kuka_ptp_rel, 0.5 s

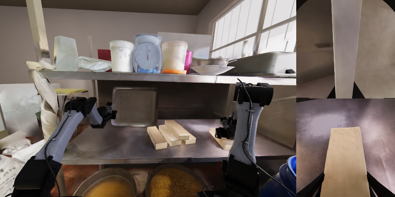R joints -43 112 58 4 -21 -23, 379 -573 28, 68 -13 -72, -21 -98 -3, 76. L joints -1 145 89 62 18 -2, 653 250 124, 94 -33 7, -33 -94 0, 5. Camera -249 -4 424, 98 -5 -19, -5 -100 2

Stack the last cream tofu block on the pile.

R: PTP_REL {A1 2.24, A2 -10.89, A3 2.01, A4 -13.36, A5 1.72, A6 1.48}
R: GRIP(73.5)
L: PTP_REL {A1 0.01, A2 -0.15, A3 -0.03, A4 -0.20, A5 0.03, A6 0.30}
L: GRIP(0.0)
